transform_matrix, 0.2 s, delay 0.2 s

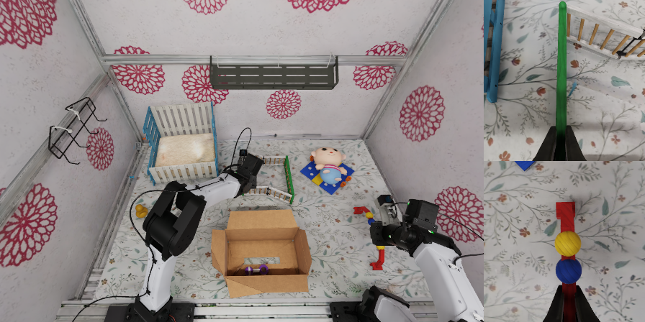R 227 -381 91, 50 -4 -87, -2 -100 3, 12. L 465 55 65, 67 1 -74, -1 -100 -2, 9. Camera -57 52 803, 64 1 -77, -1 -100 -1
right matrix: 0.867 -0.021 0.497 0.227 -0.003 -0.999 -0.037 -0.381 0.498 0.031 -0.867 0.091; gripper: 0.012
left matrix: 0.744 -0.008 0.668 0.465 -0.020 -1.000 0.011 0.055 0.667 -0.022 -0.744 0.065; gripper: 0.009

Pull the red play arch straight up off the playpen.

right matrix: 0.867 0.006 0.499 0.232 0.002 -1.000 0.007 -0.378 0.499 -0.005 -0.867 0.079; gripper: 0.000
left matrix: 0.756 0.006 0.655 0.462 0.001 -1.000 0.008 0.064 0.655 -0.005 -0.756 0.063; gripper: 0.000
